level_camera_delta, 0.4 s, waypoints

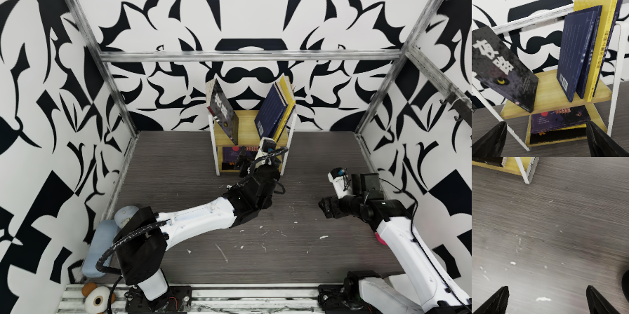R 331 739 388, -16 83 54, 96 1 27, 77. L 67 588 486, 0 10 99, 97 24 -2, 80. Camera 891, 0 78 62, 100 0 0

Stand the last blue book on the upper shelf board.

R500500500500500500499 L476492487502498496501
